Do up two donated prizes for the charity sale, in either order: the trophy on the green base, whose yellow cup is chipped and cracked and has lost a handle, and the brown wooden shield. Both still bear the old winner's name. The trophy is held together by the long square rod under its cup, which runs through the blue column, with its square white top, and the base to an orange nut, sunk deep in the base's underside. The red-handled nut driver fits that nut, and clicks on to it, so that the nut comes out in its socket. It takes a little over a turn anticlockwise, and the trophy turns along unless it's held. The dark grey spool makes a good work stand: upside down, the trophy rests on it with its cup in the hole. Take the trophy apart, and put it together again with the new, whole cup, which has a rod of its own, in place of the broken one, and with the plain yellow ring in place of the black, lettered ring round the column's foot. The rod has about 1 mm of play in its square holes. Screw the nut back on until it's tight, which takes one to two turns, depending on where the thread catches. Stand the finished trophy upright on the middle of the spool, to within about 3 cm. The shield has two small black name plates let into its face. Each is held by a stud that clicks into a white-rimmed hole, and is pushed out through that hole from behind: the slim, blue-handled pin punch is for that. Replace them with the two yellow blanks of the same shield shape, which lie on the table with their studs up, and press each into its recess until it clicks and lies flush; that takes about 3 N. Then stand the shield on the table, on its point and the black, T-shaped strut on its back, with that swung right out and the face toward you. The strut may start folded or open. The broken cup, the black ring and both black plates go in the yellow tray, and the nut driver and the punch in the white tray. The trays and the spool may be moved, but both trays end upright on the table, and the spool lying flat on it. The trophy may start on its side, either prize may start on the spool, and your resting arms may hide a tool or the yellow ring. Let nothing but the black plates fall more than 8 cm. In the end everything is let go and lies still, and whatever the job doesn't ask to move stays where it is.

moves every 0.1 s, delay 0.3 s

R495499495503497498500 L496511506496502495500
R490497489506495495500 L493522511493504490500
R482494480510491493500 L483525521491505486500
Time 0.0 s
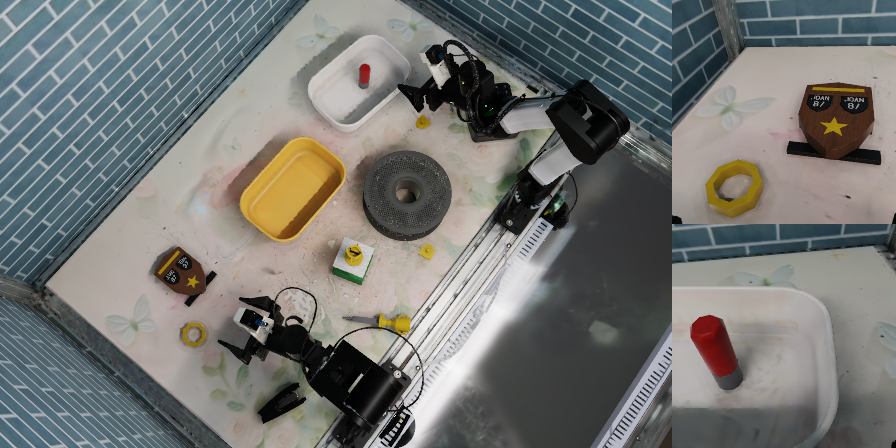C574 R544829434430538560566504575094 L444832291411522539541509591094

R476491472512488492500 L475524527491506485500
R481489478512490494500 L478519521493504488500
R483485478513491495500 L477516520493504488500
R482483477513491496500 L476512520494504489500
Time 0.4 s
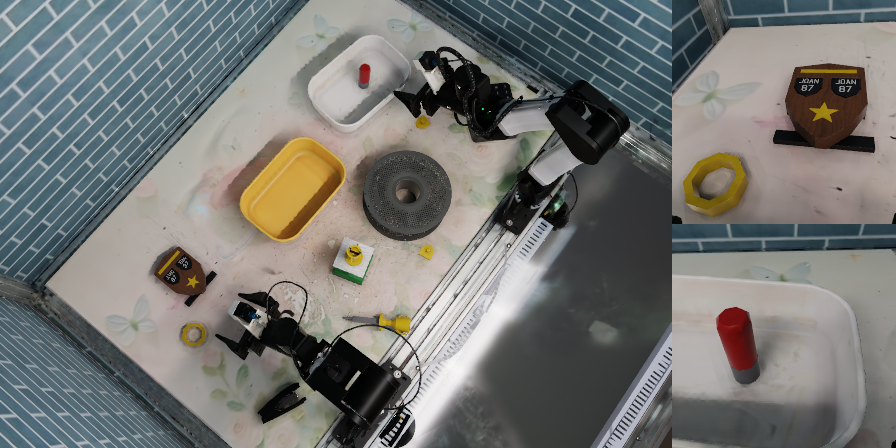C574 R539830428427539555559497581094 L440836297415533541546510588094

R479482472514489496500 L469505524495504490500
R479481469514488496500 L467501526495505490500
R480481469515488496500 L469503525495505489500
R481480470514489497500 L473505521494505489500
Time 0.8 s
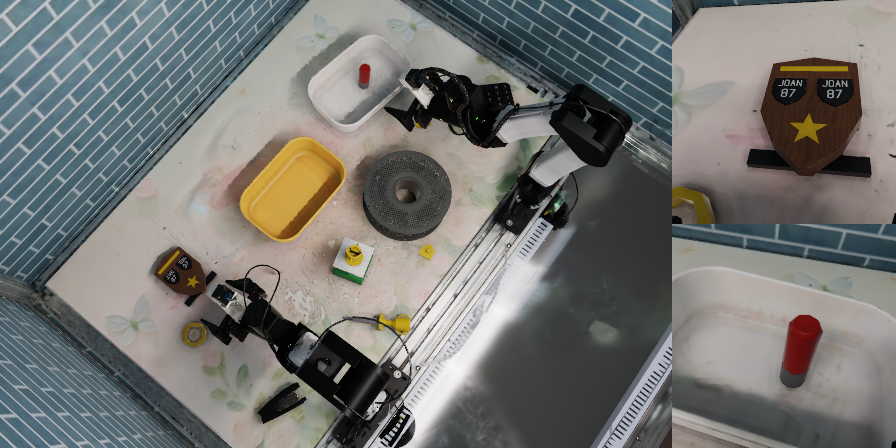C574 R533827418422538549547485587094 L431838305420543543551509586094

R482479469515489498500 L478509517494505487500
R483477468515489499500 L481511515493505486500
R484476469514489500500 L484511513493505486500
R485475468514489501500 L487511510493505486500
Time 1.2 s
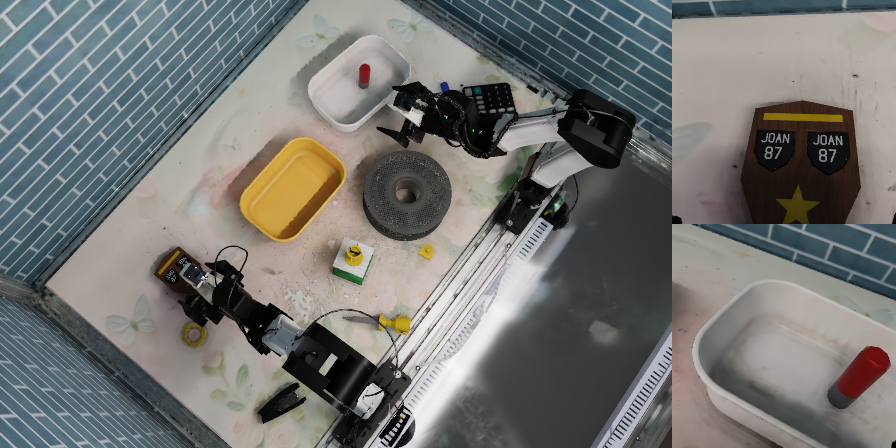C574 R528826408417537542535474590094 L422837313425549545555507584094

R486475466514489501500 L491512508494505487500
R486476465514489502500 L492512506494504487500
R488475464513489503500 L494513504495503489500
R490474464512489503500 L495513503496503491500
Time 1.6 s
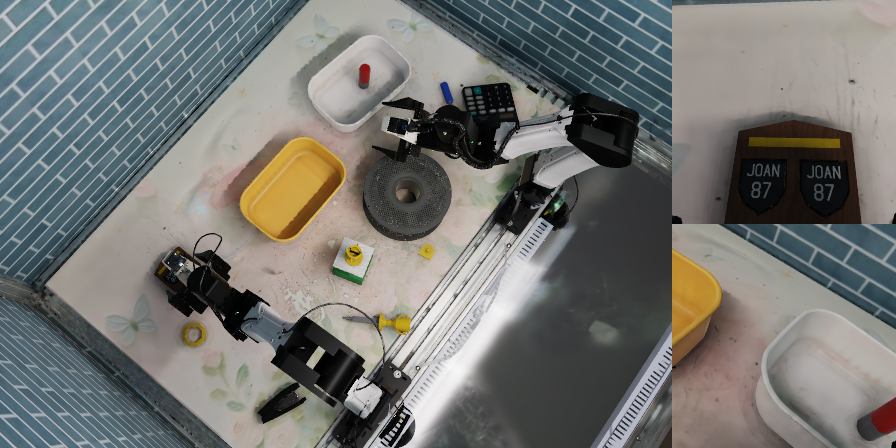C574 R523822394412535533518460590094 L416838318435560545559503581094

R491472463512489504500 L495513502497503492500
R492472462512489505500 L495511501498502494500
R494473461512489505500 L496508500498501496500
R496476465511490505500 L497505500
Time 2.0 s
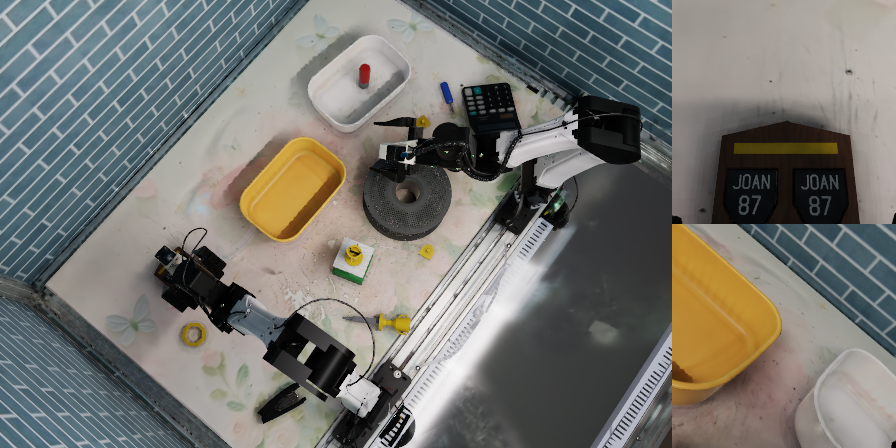C574 R520820382408532524506452587094 L414842320441567545561500579094

R498475469510492505500 L496502500
R498476475509493505500 L495499501
R499477479508495505500 L494498501
R499479486506497505500 L494497501
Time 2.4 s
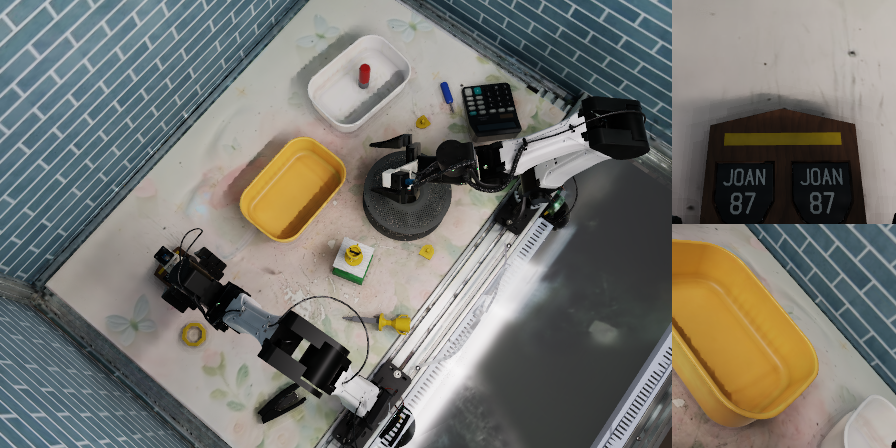C574 R519816367405529513493442581094 L415845320445571544562499579094

R499481488505497504500 L494497501
R499481490504498504500 L496498500
R499481490504498505500 L497499499
R499481490503498505500
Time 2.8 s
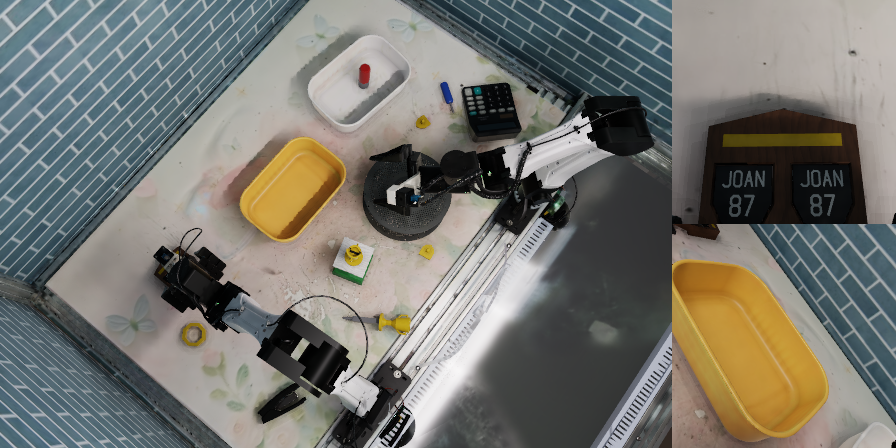C574 R520814361404527508488436576094 L414845320445571544562499578094

R499482492503498505500
R499481492502498505500
R499481491502498505500
R499482493502499505500
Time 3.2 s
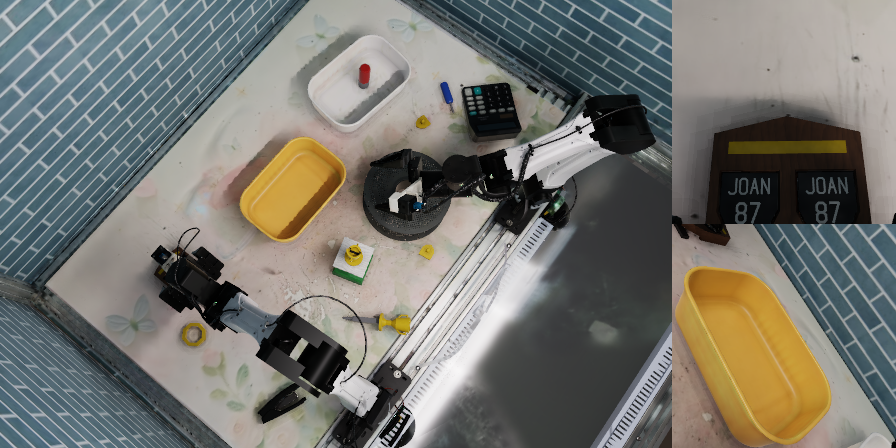C574 R520813357404527506486434573094 L413845320445571544562499578094

R498483496501500505500
R498483499500501505500
R498483500500501505500
R497483500500501505500
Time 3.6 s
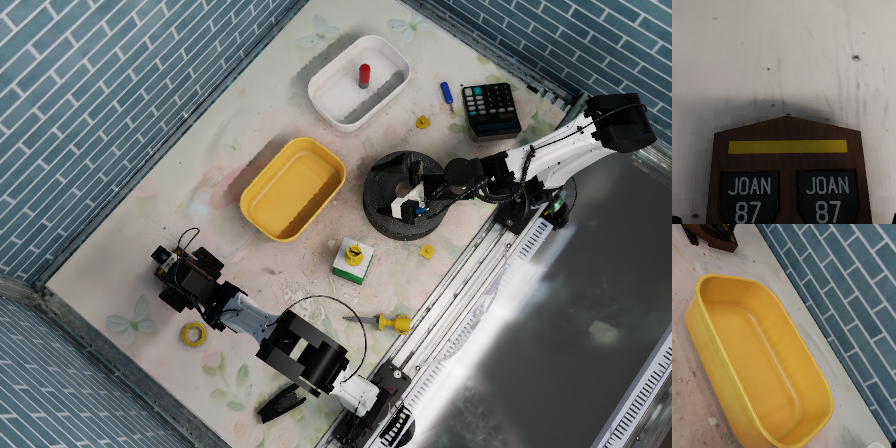C574 R521812355404526504484432571094 L413845320445571544562499578094

R497483499500500505500
R498485499499500504500
R499489499499500503500
R499495500
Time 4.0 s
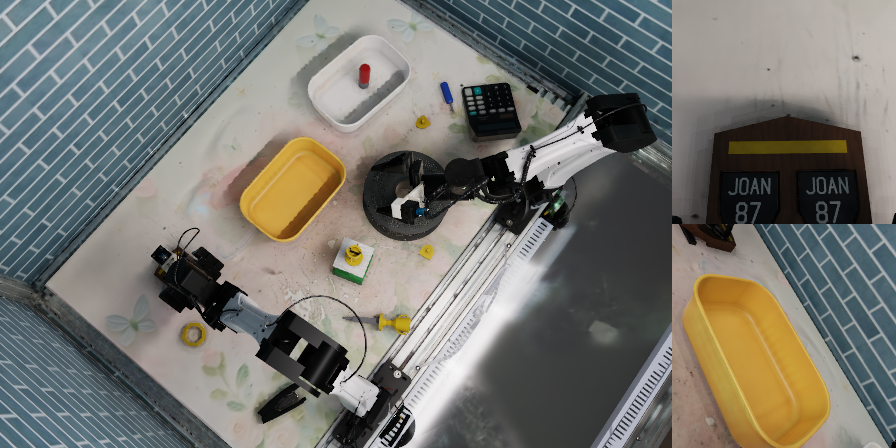C574 R520811355403525505486431571094 L413845320445571544562499578094

hold
hold
hold
L501503501
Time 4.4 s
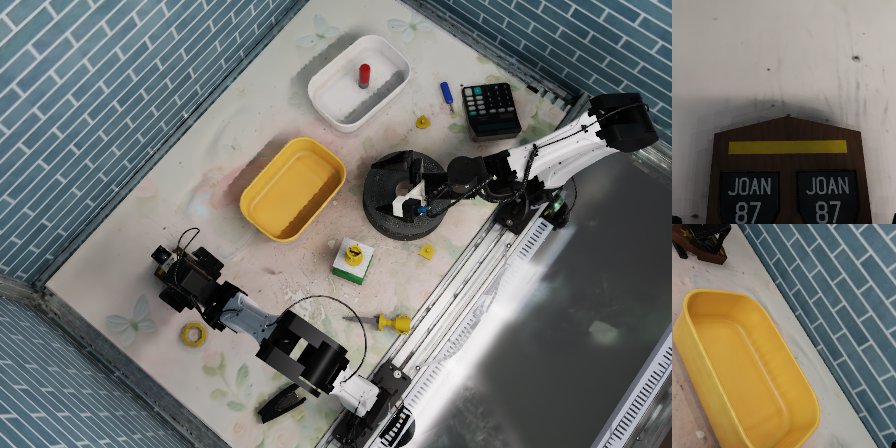C574 R520808355403522504488431572094 L413845320445571544562499578094

L501505501501501501500
L501507501
L501508501
L502510500
L502512499
L503514498
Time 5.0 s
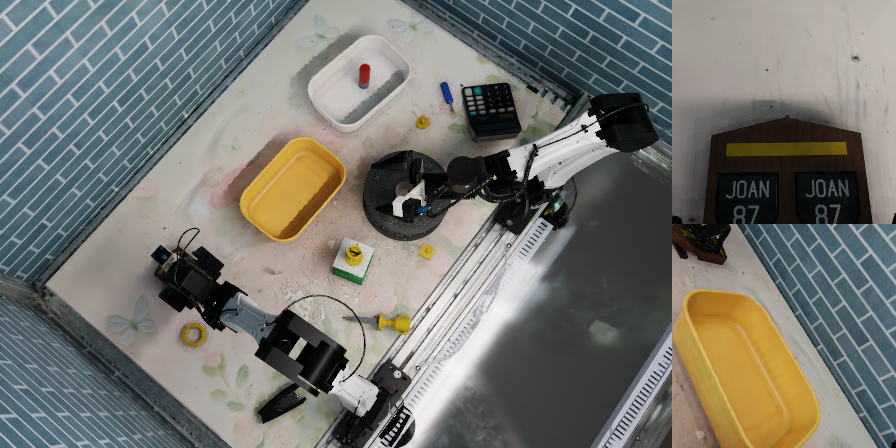C574 R520808355403522504488431572094 L413845320445570545562499578094

L504515497
L505516497
L505516497
L505516497
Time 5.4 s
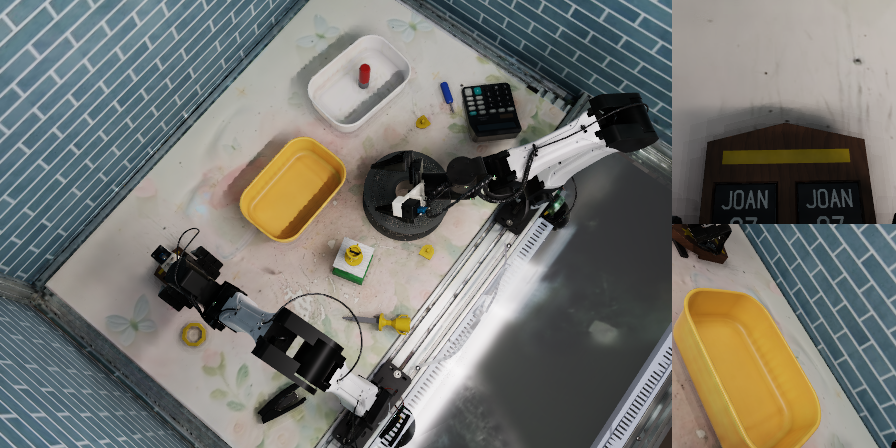C574 R520808355403523504487431571094 L412847321445570545563499578094

L505514497
L505511497
L505509497
L505508497
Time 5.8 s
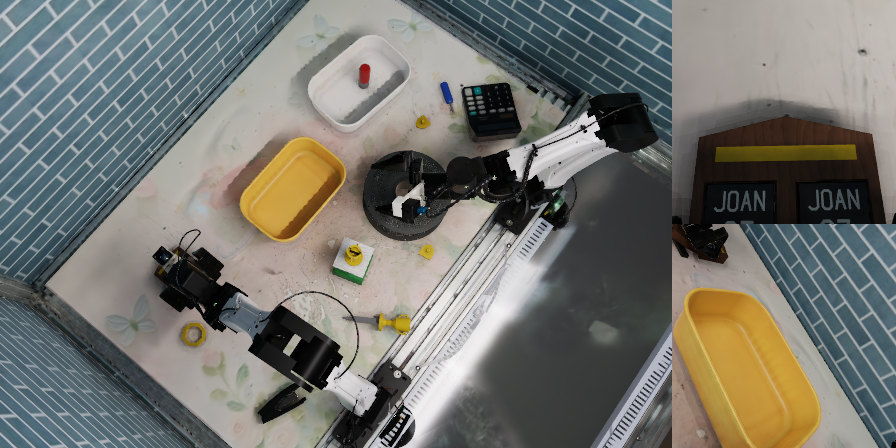C574 R520808355403523504487431571094 L412850321445570545563499578094

L506508496
L506509496
L506509496
L505507497499500499460
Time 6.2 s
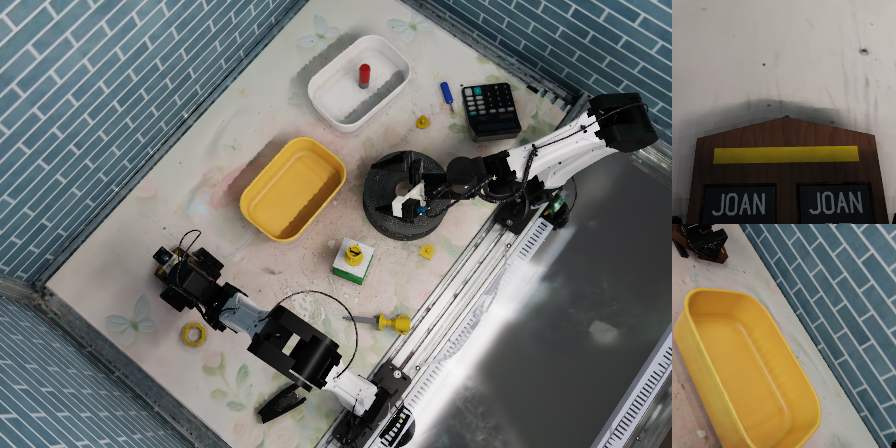C574 R520808355403523504487431572094 L412850321444569546563499578094

L502503499500500500460
L501501500500500500460
L501501500500500500460
L501501499500500499460
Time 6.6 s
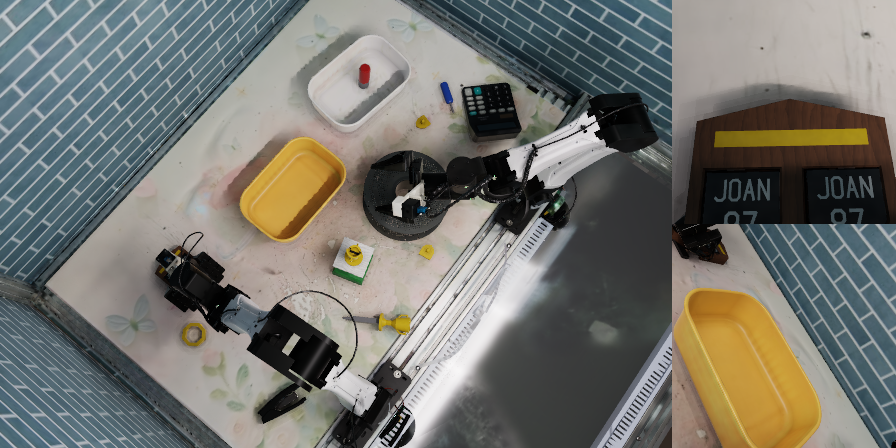C574 R520808355403523504487431572094 L413852320445570545563499578084

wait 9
R493495497496496503500 L505496498499500497490
R485491495492493506500 L509490497499500495490
R474491498489490507500 L513477503501499490490
R468492501487489508500 L516464510503498485490
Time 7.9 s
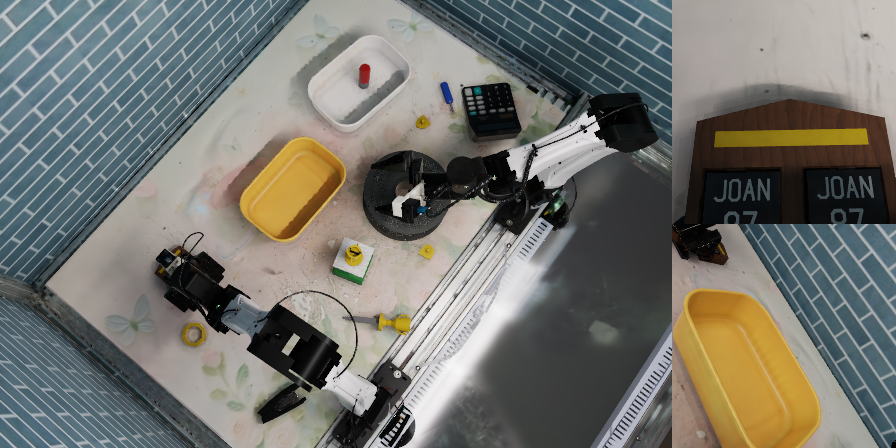C574 R520808355403522504487432572094 L413852320445570546563499578084

R477492499490490507500 L513465511503498487490
R479495502490490507500 L513459521506497487490
R478498508491490507500 L513452530509496488490
R475502512491491506500 L514447536512496488490
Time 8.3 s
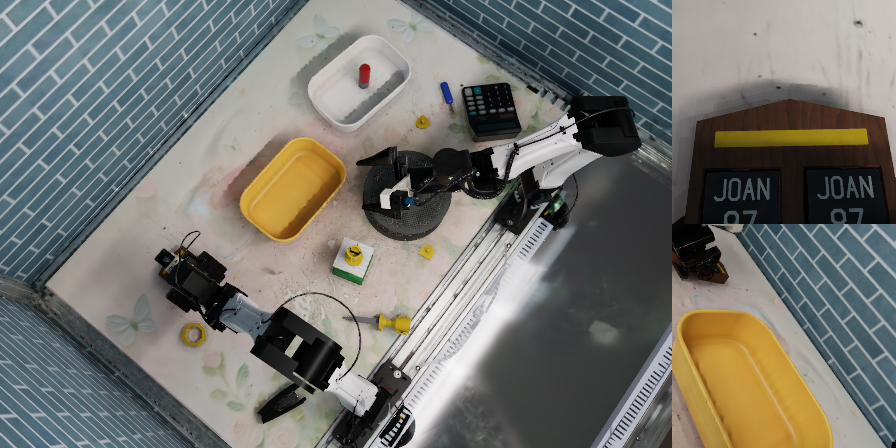C574 R510809357402519496485439578094 L416850320453577544561492579084

R476507517491491505500 L516444541513496488490
R480506515490489507500 L517444540513495486490
R484503512492489507500 L515448534512495488490
R489504512493488507500 L518451534511494487490
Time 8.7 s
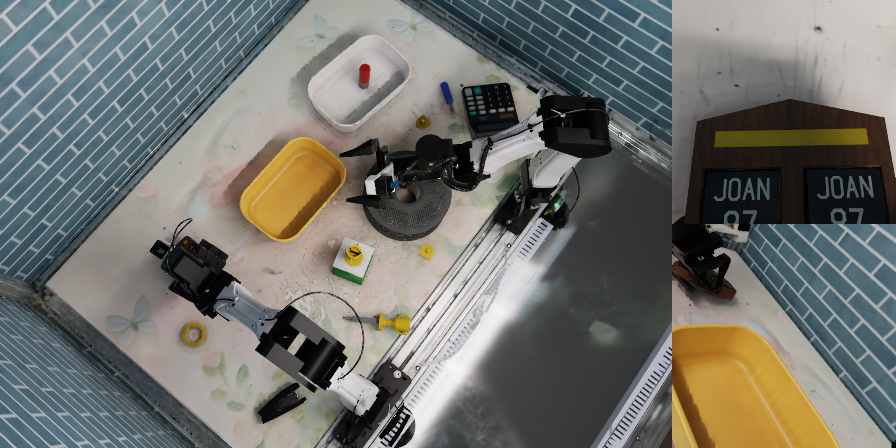C574 R503812363402515489483446582094 L421844327464581547556479580084

R492503510493487507500 L524456533510494484490
R494502507495488506500 L522462529508495486490
R498505507495490505500 L525463531508495485490
R500505505496490504500 L529467529507495482490
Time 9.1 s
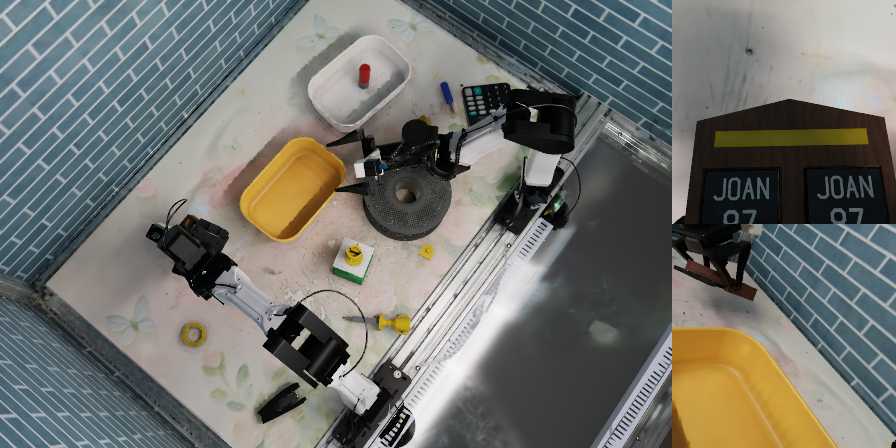C574 R497815369402509481479452585094 L426834336473581552547464581084

R501505503497492503500 L526473525505495484490
R502506502498494502500 L530473525505495483490
R503505501498495501500 L534472525504494481490
R502506500499496500500 L529475522504495484490
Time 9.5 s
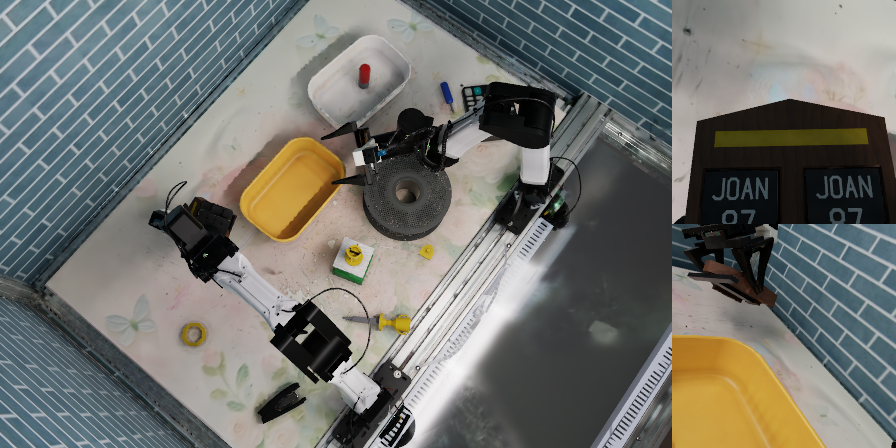C574 R495817374404503473475455586094 L432826344483581556537453580084

R502506500 L532473523504495483490
R502507499 L536473522503494481490
R502507499 L530475519502495484490
R502508500 L535474520502495483490
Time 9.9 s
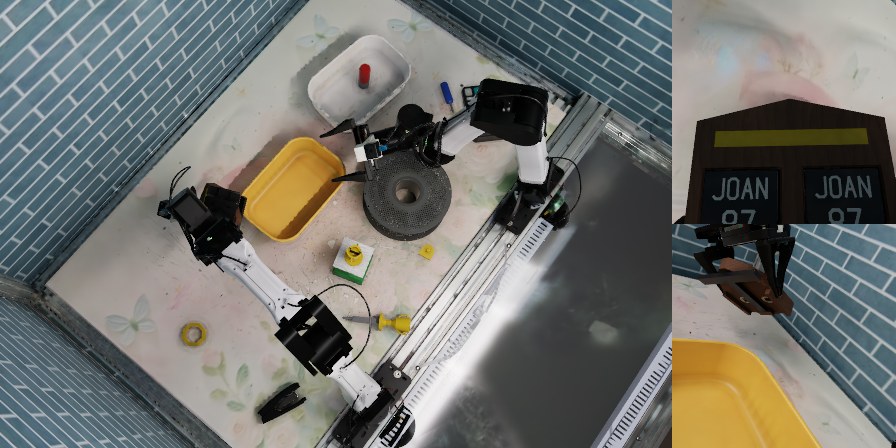C574 R495816374405500470473455585094 L441821350493582557525446581084

R502508500499500497500 L539474519501495481490
R502508501499500497500 L532477515501495484490
R502508500 L536476517501496484490
R502507500 L540476517500496483490
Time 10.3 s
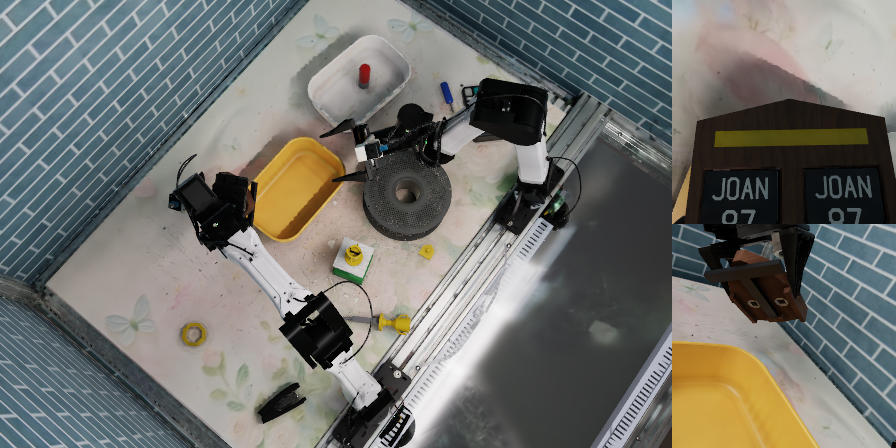C574 R496816374405500469472455585094 L449816355503582557511443581084

R501506500 L532478514501497487490
R501506500 L537478515500497485490
R501505500 L541479514499496483490
R501505500 L532480512500496487490
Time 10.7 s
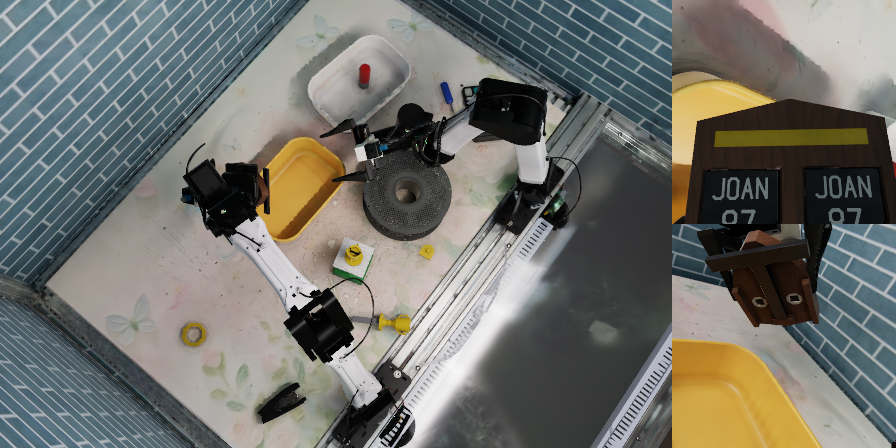C574 R496817374405500469472455585094 L458812360512581557499443582084

R501504499 L538482511499497485490
R501503499 L540485509497496484490
R501502500 L533485508498497487490
L533488507498497487490
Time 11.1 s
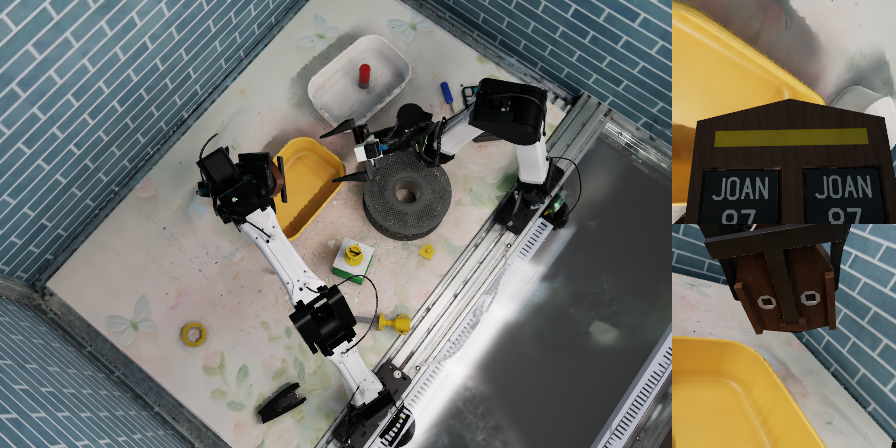C574 R496817374405501469472456585094 L467810364520580556490445583084

L530490506498497487490
L528492506498497488490
L526495505498497490490
L523498505498498492490
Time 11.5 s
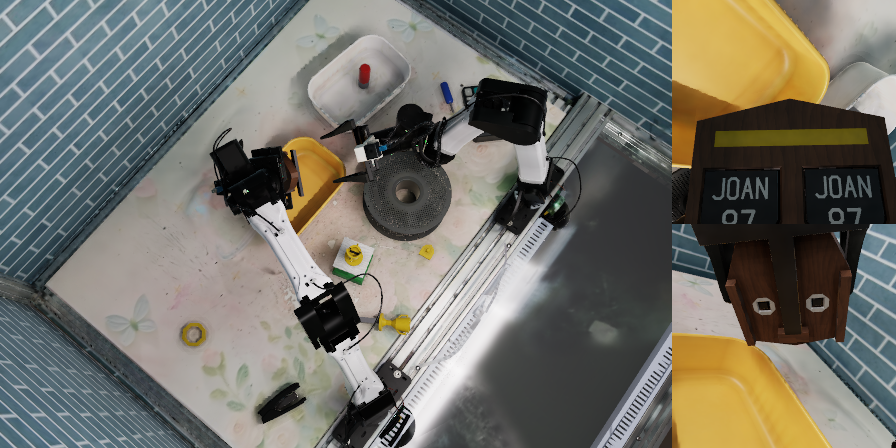C574 R496818374405502469471456585094 L475809366527580554480450584084

L520500503498499493490
L518499503499499494490
L516498503500500495490
L515499503501500496490
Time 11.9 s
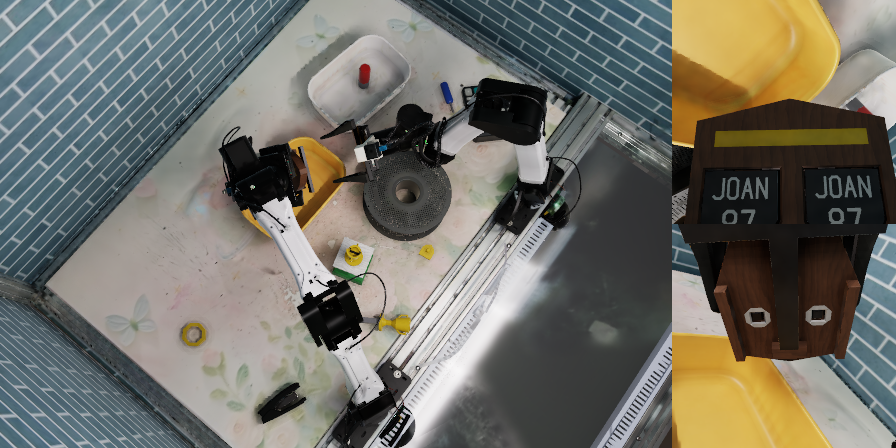C574 R496818374405502469471456585094 L479810367531579553475453585084

L514498504502501497490
L513495503502501497490
L511489504503501498490
L511486504504501498490
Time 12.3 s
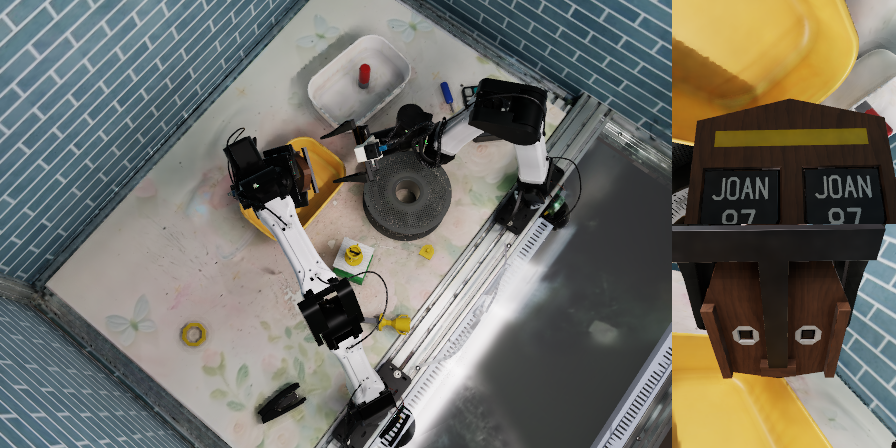C574 R496818374405502469471456585094 L482814367533580551472457586084

L511486503503501498490
L511486502503501498490
L511486501503501499490
L510486501503501499490
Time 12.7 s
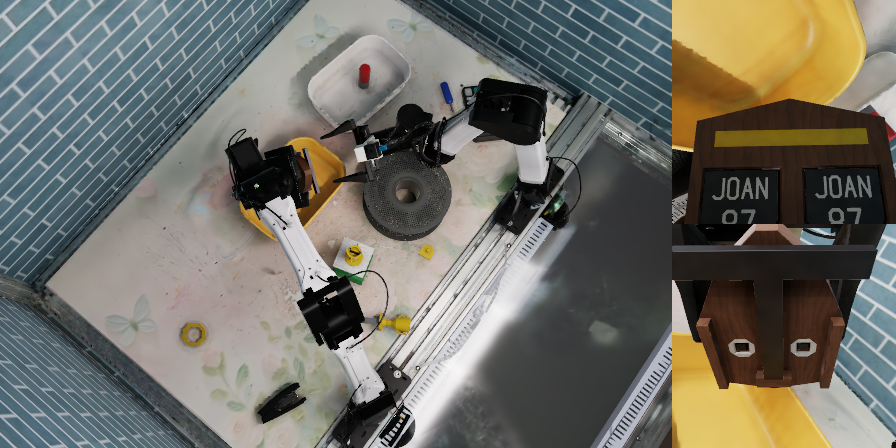C574 R496818374405502469471456585094 L482815367533579551471457586084

L506487500
L503487499
L500488498
L499492499
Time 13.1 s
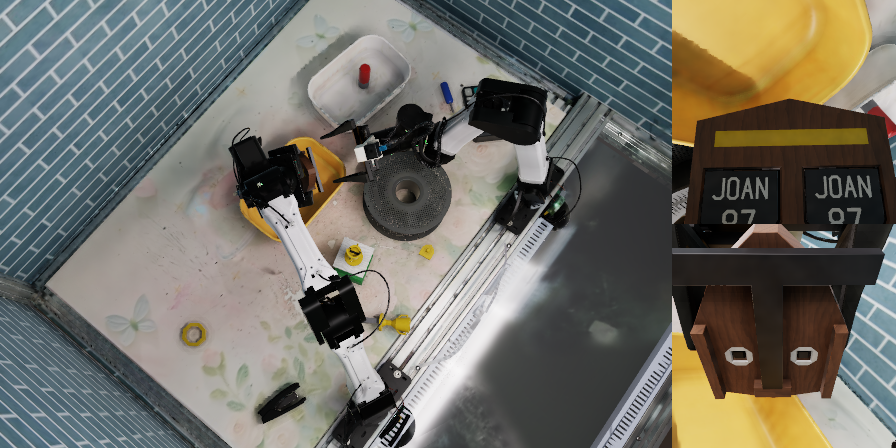C574 R496818374405502469471456585094 L484815368535579551471457586084

L499498499
L499503500
L499503500
L499503500
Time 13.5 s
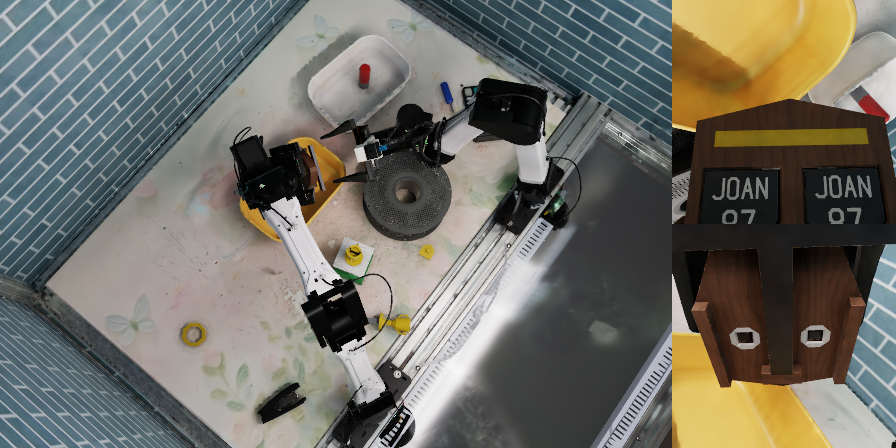C574 R496818374405502469471456585094 L485811368535577553472455584084

L499503500
L499503500
L499503500
L499503500
L500503500
L500503500
L499503500
L499503500
L500503500
L500503500
L500503500
R492498496 L499503500
R483497493501500502500 L500503500
R475495491 L499502500
R470493489 L500502500
R478492493 L499502500
R481494496 L500502500
R483497498 L500502500
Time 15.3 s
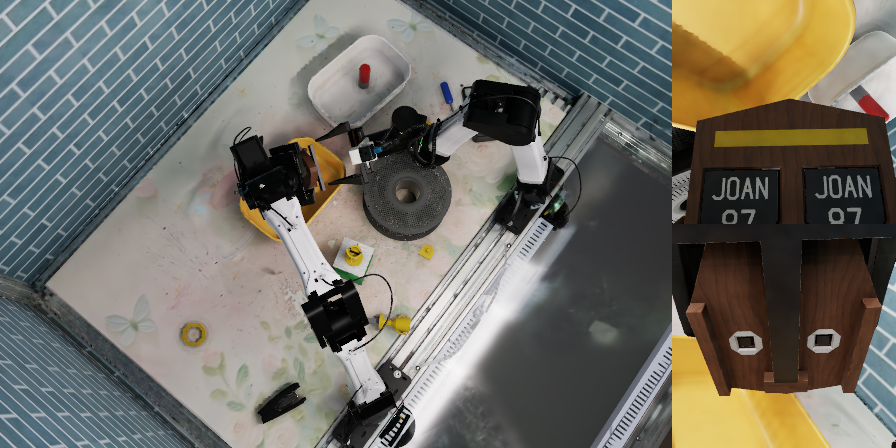C574 R492819372405502468471456585094 L485811368535577553472454584084

R480497496 L500502500
R481497495 L500502500
R485497496 L499502500
R486497497
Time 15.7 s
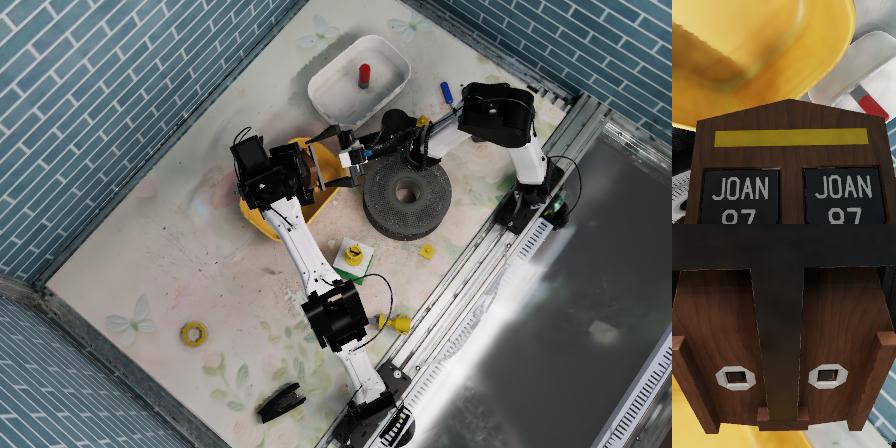C574 R487818370405501468471456585094 L485811368535577553472454584084

R487497497501500501500
R486496496
R488495496
R488495496
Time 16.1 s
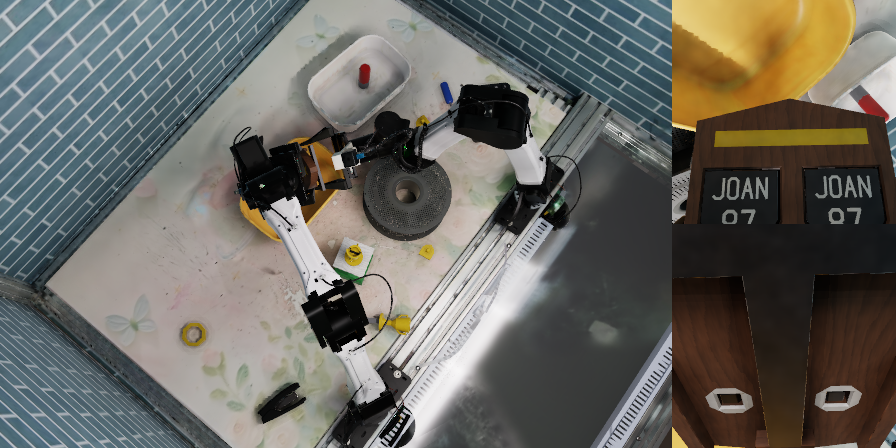C574 R483818369405501468471456585094 L485811368535577553472455584084

R487495495
R489496496
R491497497
R494497498
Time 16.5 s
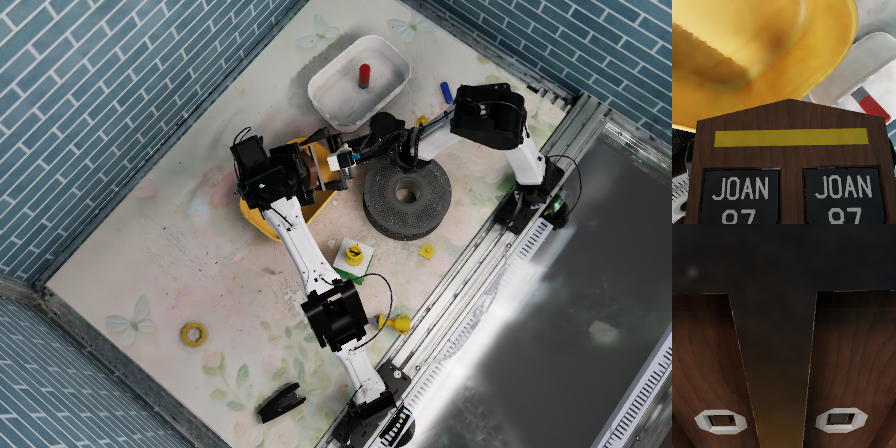C574 R481818369405501468471455585094 L485811368535577553472455585084

R494495499
R494495499
R494495499
R495495498
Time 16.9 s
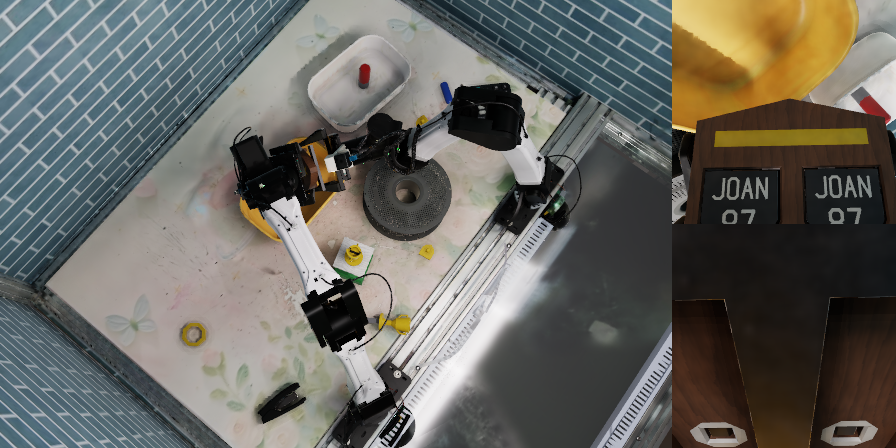C574 R481818368405501468471456585094 L485811368535577553472455585084

R497498499
hold
hold
hold
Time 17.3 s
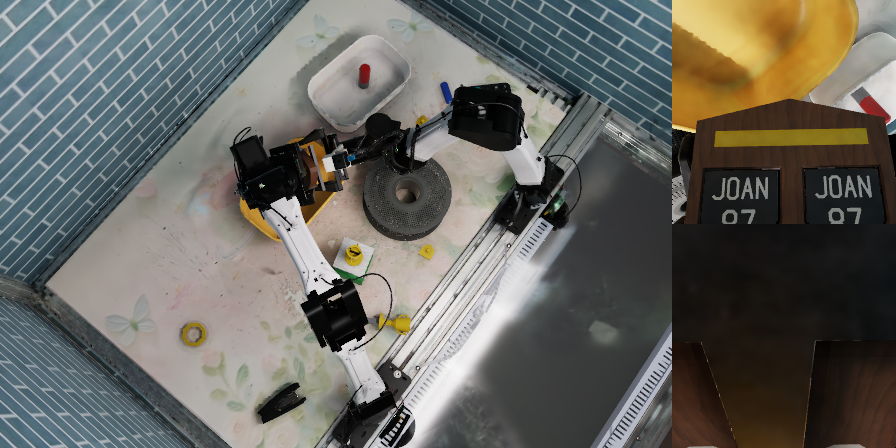C574 R479817368405500468471455585094 L485811368535577553472455585084

hold
R500499500499500500460
R500499500499500500460
R500499501499501500460
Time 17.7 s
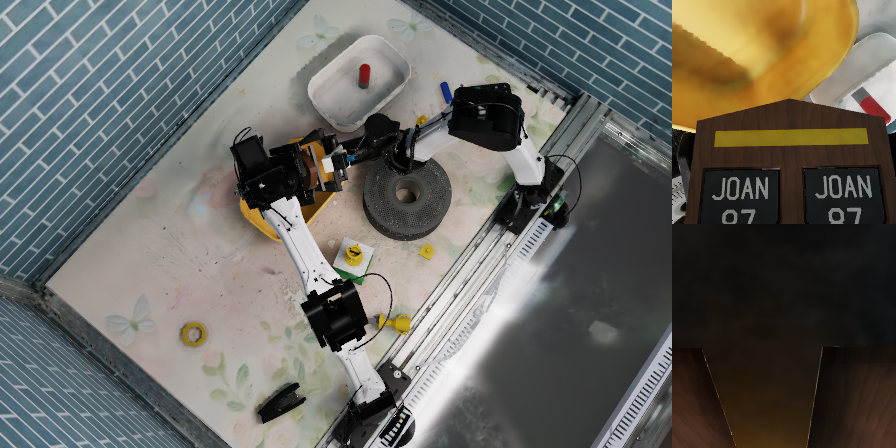C574 R479817368405501468471455584094 L485812368535577553472455585084

R500499501500501500460
R500499501500501500460
hold
hold
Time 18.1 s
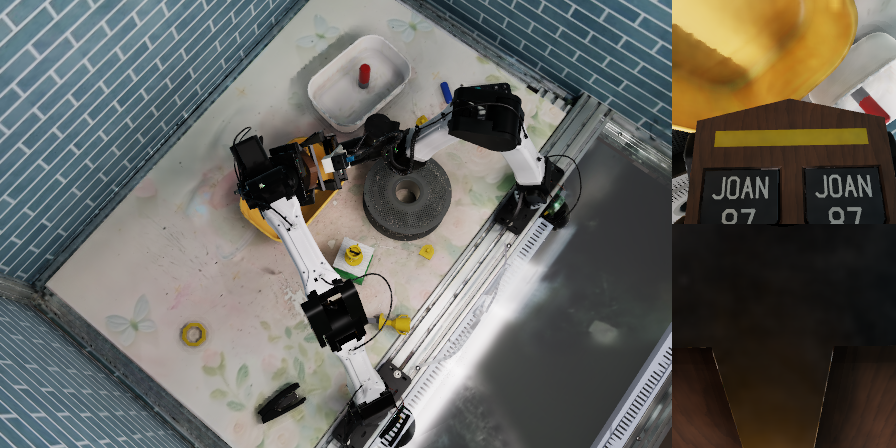C574 R479817368405501468471455584084 L485811368535577553472455585084

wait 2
L500500500500500500514
L500500500499500500510
L500500500499500500510
R501496499
R501495497
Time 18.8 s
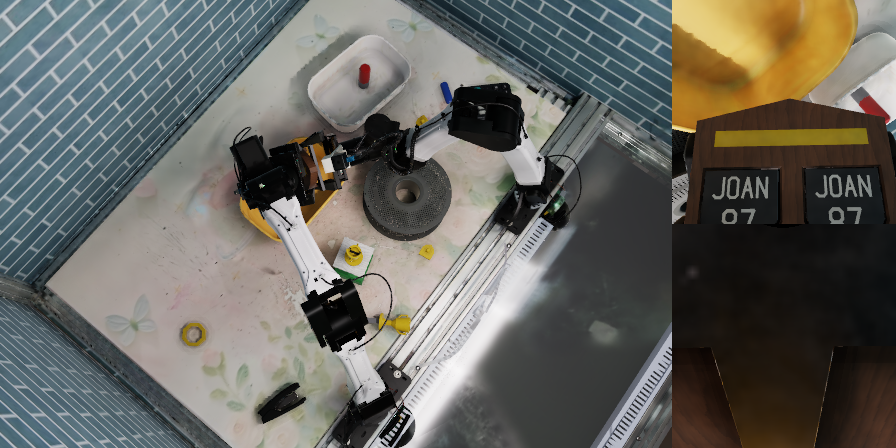C574 R479818368405502469472455585084 L485811368535577553472455585092

R501494497500498502490
R501494497500498502490
R501495497500498502490
R501495498 L497495494
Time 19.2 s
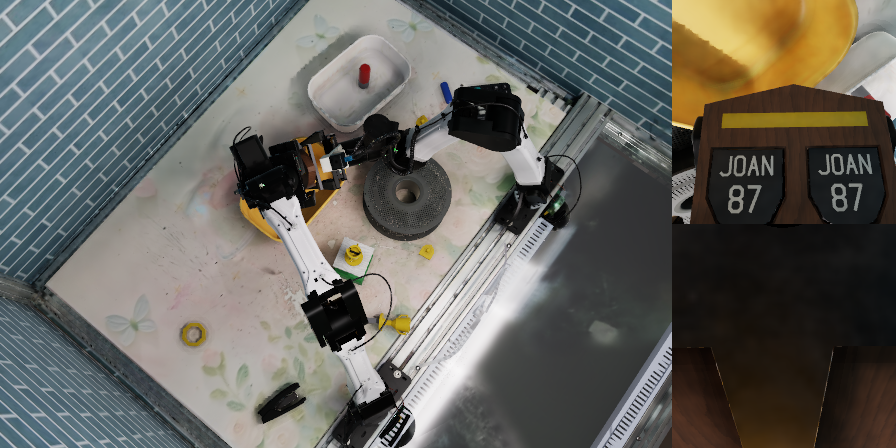C574 R479819369404503470472456585084 L485811368535578553472455585093

R501495498 L494489488499500500500
R501495498 L491479483
R501495499 L485469479501500501500
R501496500 L475469479502497501500
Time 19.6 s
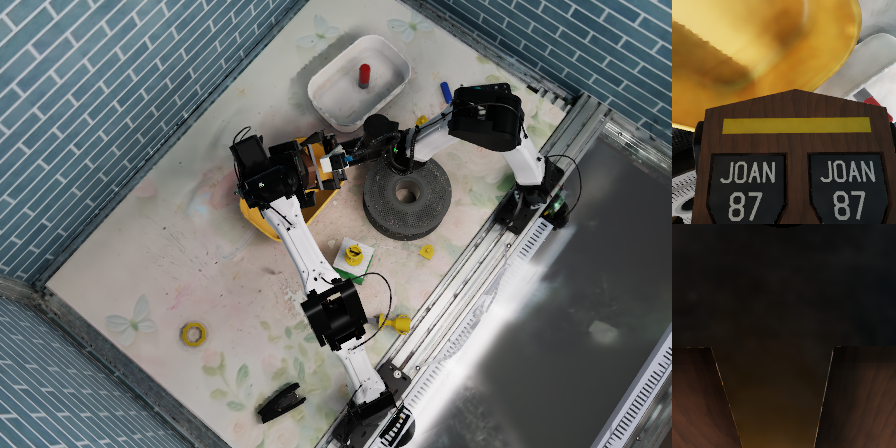C574 R479819369405503470472456585084 L485812367536578551471457586093

R500497500 L470474479501495500500
R500498500 L479482484500496499500
R498504500495500495490 L480486486500496499500
R497509501490500489490 L481492485499496498500
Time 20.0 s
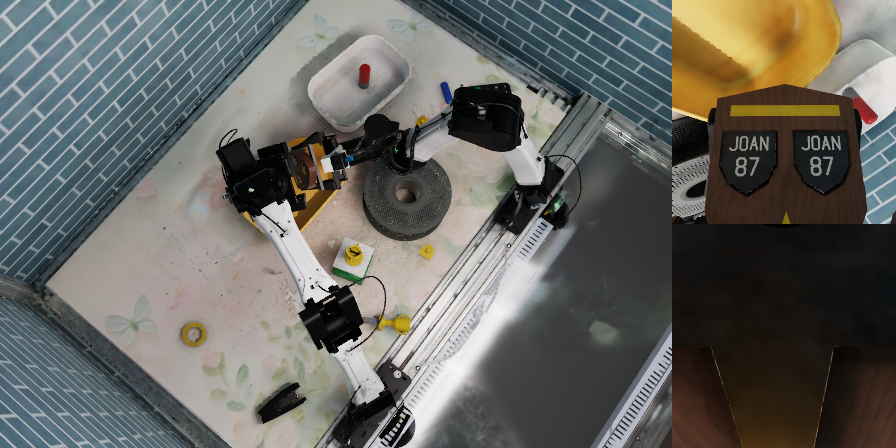C574 R479818368405501469472455585084 L479804363532578554469455584093

R494511501485501483490 L480493485499496498500
R492509502482502480490 L478492485499495498500
R491502501480504479490 L485493488500497498500
R491496501479505479490 L492496491
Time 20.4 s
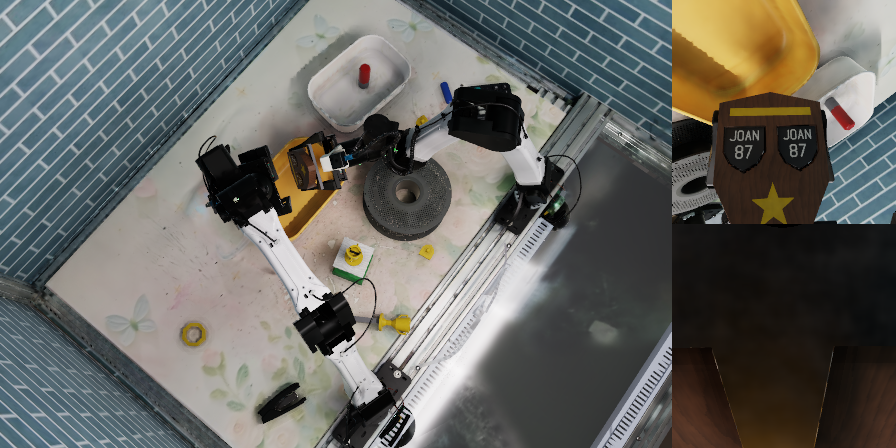C574 R479821368405506469469463588084 L470798359528578556464454581093

R493495501479506479490 L498499494
R495497502479506478490 L500500497
R499501502479507477490 L501500498
R501501501479508477490 L501500498
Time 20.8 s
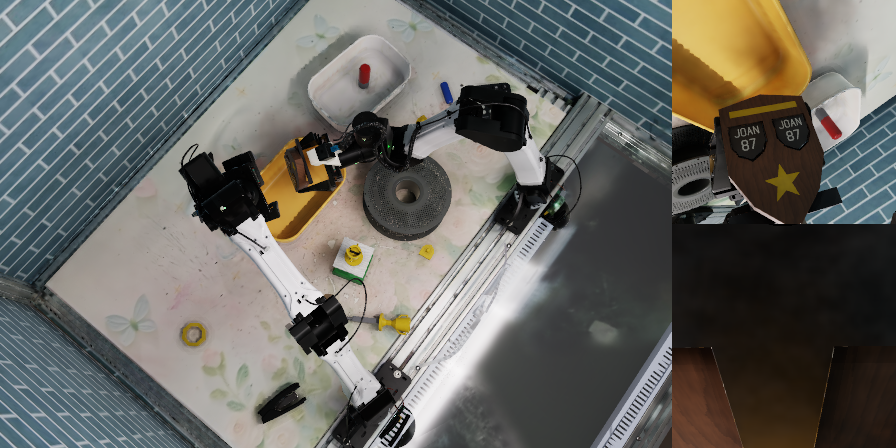C574 R476820368407517469466487593084 L465796356526578557460455580093

R504500499479508477490
R505497499480508478490
R507495499480509478490
R509495499481510478490
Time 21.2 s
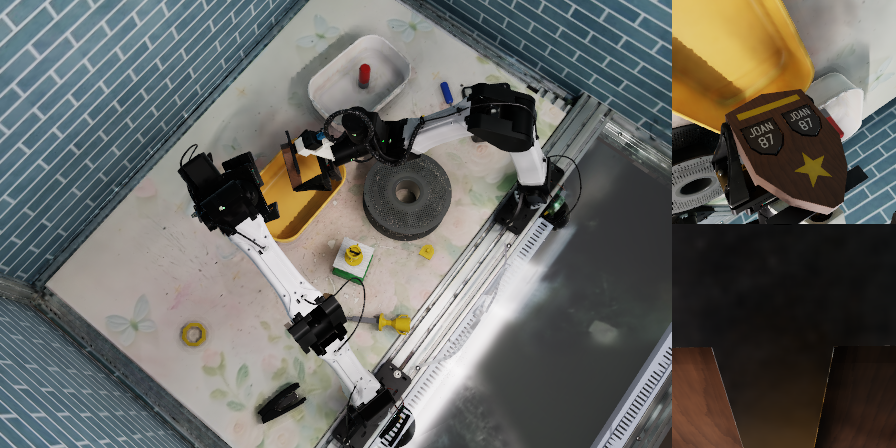C574 R476821368409530470473513595084 L465796356526578557460455580093

R512495498481510478490
R514495497482510478490
R517495497482511478490
R519494497483512478490
